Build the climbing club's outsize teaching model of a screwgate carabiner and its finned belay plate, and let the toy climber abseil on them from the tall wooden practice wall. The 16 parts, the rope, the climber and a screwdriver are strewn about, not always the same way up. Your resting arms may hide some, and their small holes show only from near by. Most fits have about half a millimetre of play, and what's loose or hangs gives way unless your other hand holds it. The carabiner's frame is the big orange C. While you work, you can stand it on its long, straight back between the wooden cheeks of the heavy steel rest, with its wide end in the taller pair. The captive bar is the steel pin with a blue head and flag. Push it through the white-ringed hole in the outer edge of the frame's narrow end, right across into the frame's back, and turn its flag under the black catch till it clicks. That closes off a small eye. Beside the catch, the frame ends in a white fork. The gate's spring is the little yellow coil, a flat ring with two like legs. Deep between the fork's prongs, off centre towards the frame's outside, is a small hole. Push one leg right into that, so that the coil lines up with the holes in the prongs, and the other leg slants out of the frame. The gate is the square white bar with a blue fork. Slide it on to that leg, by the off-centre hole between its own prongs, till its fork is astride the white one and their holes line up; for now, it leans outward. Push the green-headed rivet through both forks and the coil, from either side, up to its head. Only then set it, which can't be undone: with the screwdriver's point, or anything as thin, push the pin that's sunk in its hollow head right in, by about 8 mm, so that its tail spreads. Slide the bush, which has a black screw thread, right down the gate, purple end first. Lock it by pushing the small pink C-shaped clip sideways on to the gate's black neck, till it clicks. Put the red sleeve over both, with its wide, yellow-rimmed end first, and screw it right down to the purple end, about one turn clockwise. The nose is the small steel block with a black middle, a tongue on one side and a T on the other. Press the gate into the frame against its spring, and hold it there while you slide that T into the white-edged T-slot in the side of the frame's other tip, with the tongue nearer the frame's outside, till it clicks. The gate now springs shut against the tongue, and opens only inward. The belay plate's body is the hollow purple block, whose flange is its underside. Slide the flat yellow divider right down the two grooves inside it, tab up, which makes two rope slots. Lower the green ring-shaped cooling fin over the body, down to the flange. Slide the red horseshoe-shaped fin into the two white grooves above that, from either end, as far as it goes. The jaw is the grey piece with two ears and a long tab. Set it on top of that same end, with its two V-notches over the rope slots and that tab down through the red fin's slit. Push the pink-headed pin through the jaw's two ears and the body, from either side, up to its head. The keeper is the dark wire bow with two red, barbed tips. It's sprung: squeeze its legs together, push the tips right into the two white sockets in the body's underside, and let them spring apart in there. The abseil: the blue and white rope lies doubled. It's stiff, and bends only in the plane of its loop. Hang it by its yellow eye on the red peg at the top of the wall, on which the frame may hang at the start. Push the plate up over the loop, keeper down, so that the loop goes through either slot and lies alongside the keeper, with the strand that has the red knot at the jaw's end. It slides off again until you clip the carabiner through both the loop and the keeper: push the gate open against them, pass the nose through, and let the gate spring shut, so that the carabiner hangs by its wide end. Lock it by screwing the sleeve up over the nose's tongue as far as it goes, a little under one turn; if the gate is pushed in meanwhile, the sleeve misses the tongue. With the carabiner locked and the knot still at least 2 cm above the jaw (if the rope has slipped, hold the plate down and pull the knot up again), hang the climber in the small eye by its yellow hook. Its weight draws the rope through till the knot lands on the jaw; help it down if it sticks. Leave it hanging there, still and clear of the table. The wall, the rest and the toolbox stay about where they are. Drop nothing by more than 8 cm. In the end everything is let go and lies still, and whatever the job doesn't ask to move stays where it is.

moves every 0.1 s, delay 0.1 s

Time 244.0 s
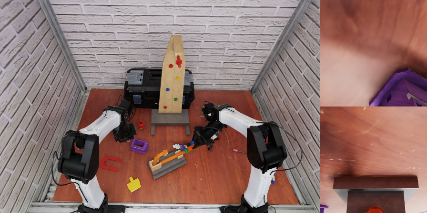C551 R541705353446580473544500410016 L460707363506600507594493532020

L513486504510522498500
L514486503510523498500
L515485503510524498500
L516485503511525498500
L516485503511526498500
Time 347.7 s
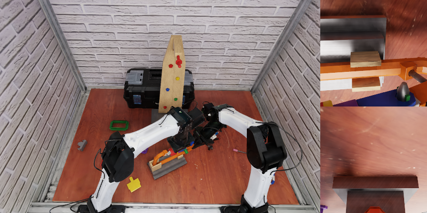C551 R541705353447580473545500411016 L525691344511599504588489545000

L491496498
L490498497
L489500497
L488501496
L490498497
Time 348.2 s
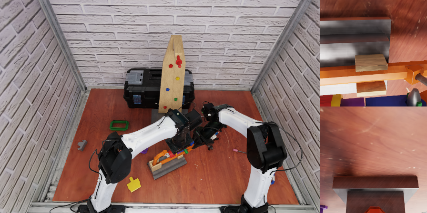C551 R541705353447580473545500411016 L524693344512599505588487545000

L490496497
L491495497
L491495497
L490495497
L491495497
L491496497
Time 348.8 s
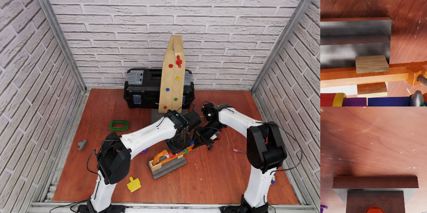C551 R541705353447580473545500411016 L524693344513599506588486545000

L491497497
L490499497499500503500
L490499497499500503500
R500500500500500500520 L491500497499499503500
R500500500500500500520 L492500497499499503500
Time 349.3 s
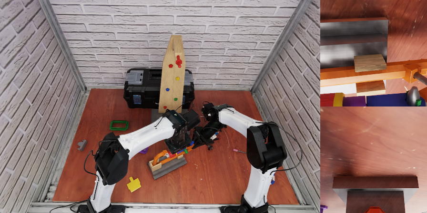C551 R541705353447580473545500411017 L523692344514599506588484544000

R500500499500499500518 L497502498
R500499495 L506502502
R499499493497498501500 L506502502
R499499493497499501500 L506502502
R499499494 L506502502
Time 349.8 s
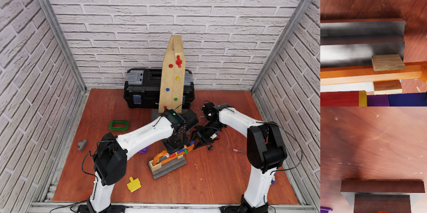C551 R541705355447581475544502410036 L520691343511599505589488545000

R499499495 L505502502
R499499496 L505502503
R499499497 L505502503
R499500498 L504502502
L504502502
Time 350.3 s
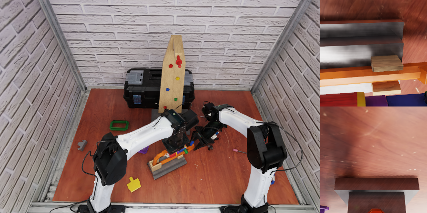C551 R541705353447580474544500410036 L520691343511599505588488545000

L504502502
L504502502
L504502502
L504502501
L503502501
L503501501
L502501501
L502500501
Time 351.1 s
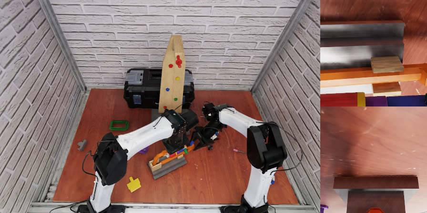C551 R541705353446580473544500410036 L520692343511599505588488545000

L502500500
L502499501
L502499500
hold
hold
hold
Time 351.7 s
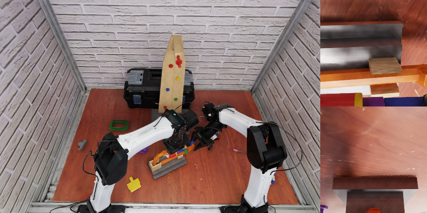C551 R541705353446580473544500410036 L520692344511599506588488545000

hold
R510486506501499499500
R519472510502497499500
R520473510505493498506
R517482506507489497506
R512495496505486496500
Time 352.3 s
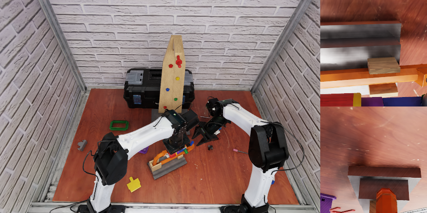C551 R545699357446581476546504411040 L521692344511599506588487545000

R509498495505485496500
R508497499507486496500
R507498501507486496500
R507499501507486496500
R506498501507486496500
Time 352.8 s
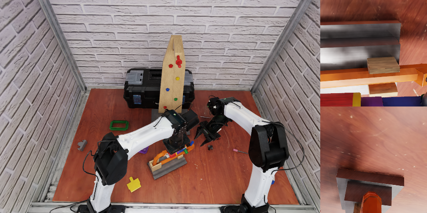C551 R548699357452584474558508419041 L521692344512599506588487545000

R506499501507485496500
R506498501507485496500
R506498501507485496500
R506499501507485496500
R506499501507485496500
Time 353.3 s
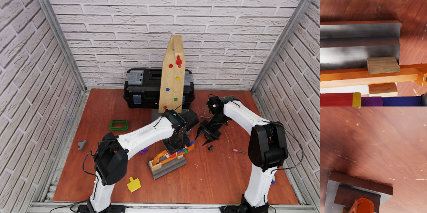C551 R550699357458587474570513430041 L521692344512599506588487545000

R506498502507485496500
R506498502506485496500
R506498502506485497500
R506499502506485496500
R506498501506485496500
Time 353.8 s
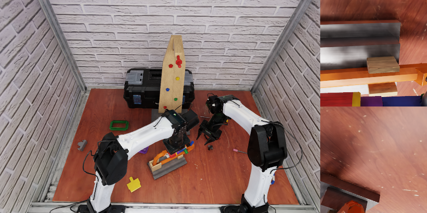C551 R552699358464590475581516443041 L521692343512599506588487545000

R506498502506484496500
R507498502506484496500
R507498503506483496500
R507498502506483496500
R507498503506482496500
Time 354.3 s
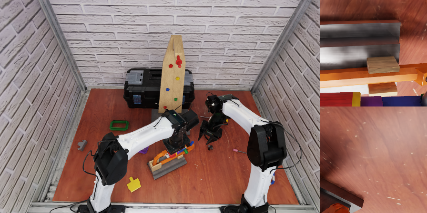C551 R554700358471592475589517458041 L521692343512599506588487545000

R507498503506481495500
R508498503506480495500
R508498503506479495500
R509498503506478495500
R510497503506477495500
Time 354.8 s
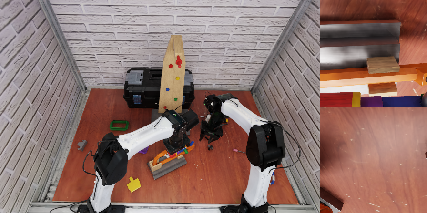C551 R557700359479595476596516479041 L521692343512599506588487545000

R510497504506475494500
R510497504506473494500
R511498504506472494500
R512498504506470493500
R513498504505470493500
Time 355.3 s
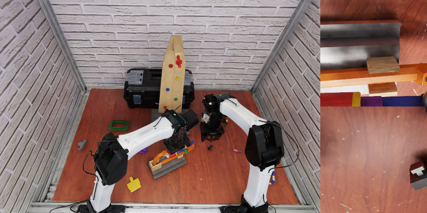C551 R559700359490597478599512508041 L521692343512599506588487545000

R513497505504469492500
R513497505504469492500
R513497505503469492500
R510497504502477494500
R510497504502477494500
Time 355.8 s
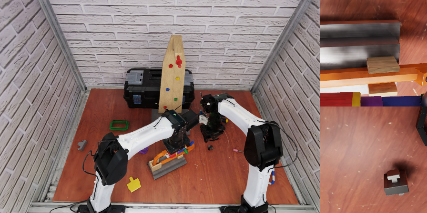C551 R563701361503598482591505541041 L521692343512599506588487545000

R510497504501476493500
R508497503501480494500
R505497503501486495500
R504497502500492497500
R503497502500495497500
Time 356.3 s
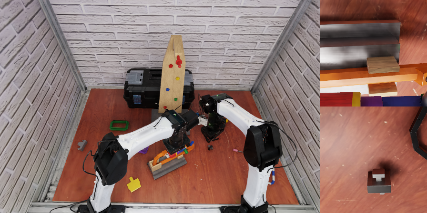C551 R566701361511598484580501560041 L521692343512599506588487545000

R502497501500497498500
R501497501500498498500
R501497501
R500497501
hold
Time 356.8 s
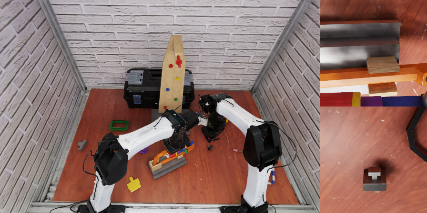C551 R566700362513598485579499562041 L521692343512599506588487545000

hold
hold
hold
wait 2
R502515499
R503527498
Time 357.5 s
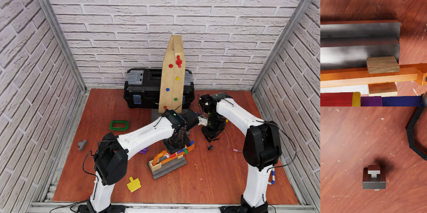C551 R566700362513598485578499562041 L521692343512599506588487545000

R505536497501499500500
R504528499
R503523504503500501500
R502520505504500501500
R503521503
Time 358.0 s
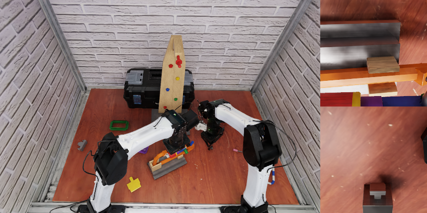C551 R567709360514598484578499563041 L521692343512599506588487545000

R504520501
R504517502
R504515502
R504515500
R504515499
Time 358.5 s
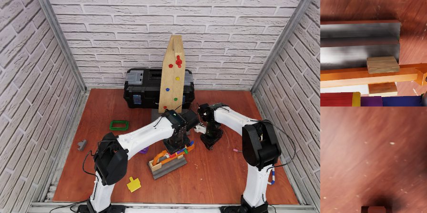C551 R567714359514598485577499564041 L521692343512599506588487545000

R504515499
R504512500
R504509500
R504506500
R504506499
